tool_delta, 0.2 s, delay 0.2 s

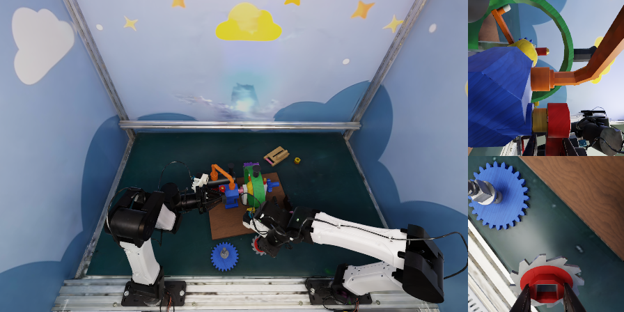R 111 786 264, -31 95 7, 57 12 81, 29. L -33 736 416, 98 0 18, 0 -100 0, 21. Camera 879, 1 77 64, 100 -2 0

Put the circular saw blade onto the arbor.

R593506416510576483487 L481511460503496487514
